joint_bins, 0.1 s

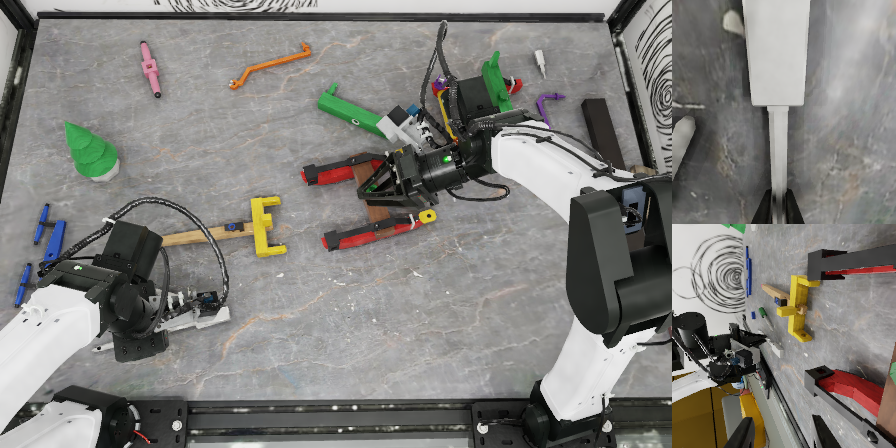R joints 15 112 72 -40 -64 9, 321 -60 119, -16 89 -43, 11 -41 -90, 35. L joints -14 70 28 -49 1 61, 141 265 15, -1 -2 -100, -97 -26 2, 7. Camera -7 5 853, 36 -2 -93, -1 -100 2

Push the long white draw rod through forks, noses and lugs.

128 128 128 128 128 128 99 128 127 130 126 128 128 0
